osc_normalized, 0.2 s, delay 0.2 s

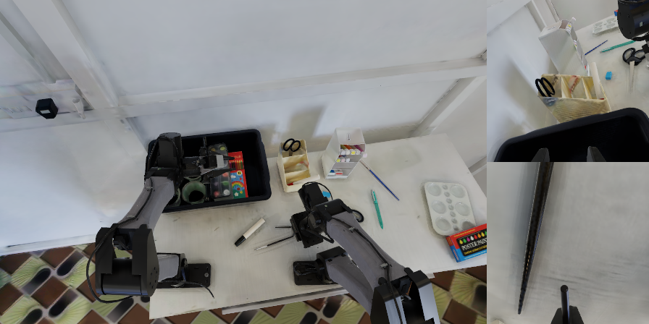R 113 -148 32, 0 25 -97, -95 -30 -7, 4. L 287 57 214, 17 -96 -21, -92 -8 -39, 29. Camera -89 15 900, 49 0 -87, -2 -100 -2

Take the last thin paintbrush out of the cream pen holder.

[0.002, 0.001, -0.028, 0.000, 0.000, 0.000, 1.00, 0.000, 0.000, 0.000, 0.000, 0.000, 0.000, 0.36]
